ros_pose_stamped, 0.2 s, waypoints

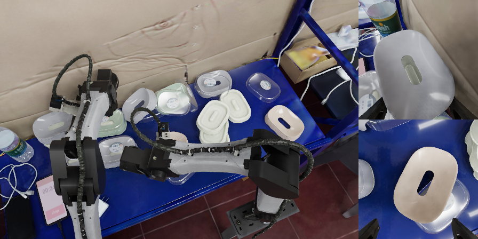R 244 -24 88, 40 -16 -90, -37 -93 1, 92. L 474 210 105, 29 73 -62, 92 -38 -1, 82. Camera -41 45 922, 42 -17 -89, -38 -93 0
right_pose: {position: {x: 0.2441, y: -0.0239, z: 0.0882}, orientation: {x: 0.958, y: -0.182, z: 0.218, w: 0.044}}
right_gripper: {position: 0.0925}
left_pose: {position: {x: 0.4736, y: 0.2100, z: 0.1045}, orientation: {x: -0.750, y: -0.499, z: -0.358, w: 0.245}}
left_gripper: {position: 0.0820}

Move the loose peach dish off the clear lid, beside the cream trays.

right_pose: {position: {x: 0.2430, y: -0.0289, z: 0.0652}, orientation: {x: 0.969, y: -0.171, z: 0.164, w: 0.074}}
right_gripper: {position: 0.0932}
left_pose: {position: {x: 0.4713, y: 0.2061, z: 0.1014}, orientation: {x: -0.752, y: -0.498, z: -0.360, w: 0.239}}
left_gripper: {position: 0.0750}
